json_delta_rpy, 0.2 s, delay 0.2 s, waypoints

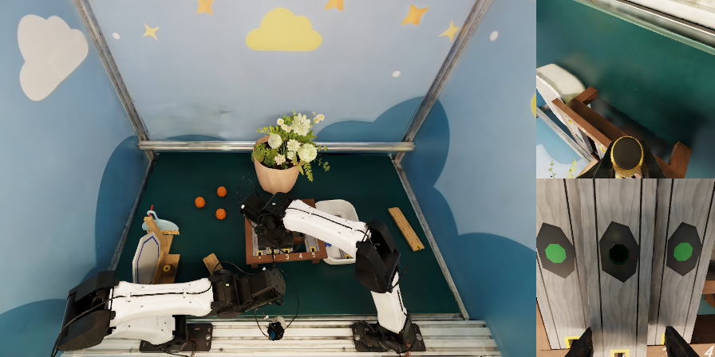R 247 22 105, 11 -3 -99, 8 -100 4, 60. L 114 20 101, 38 -49 -78, -14 81 -57, 19. Camera -125 58 890, 64 -1 -77, 0 -100 2

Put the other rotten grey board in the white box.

{"right": {"position": {"x": 0.2, "y": 5.2, "z": -6.2}, "rotation": {"roll": 2.3, "pitch": -0.5, "yaw": 0.0}, "grip": 0.67}, "left": {"position": {"x": -0.4, "y": -0.8, "z": -0.3}, "rotation": {"roll": 0.2, "pitch": -0.2, "yaw": -0.7}, "grip": 0.00}}
